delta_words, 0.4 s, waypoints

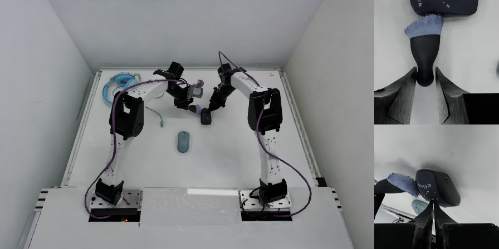R 109 811 536, -44 90 -3, 83 39 -40, 0. L 2 797 554, 64 77 -2, -8 5 -100, 25. Camera 856, 0 87 49, 100 0 0

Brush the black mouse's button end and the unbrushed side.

R right 11 down 27 near 7 tipnear 2 tipright 5 L right 8 down 9 near 33 tipnear 5 cw 7 tipright 1 close 25
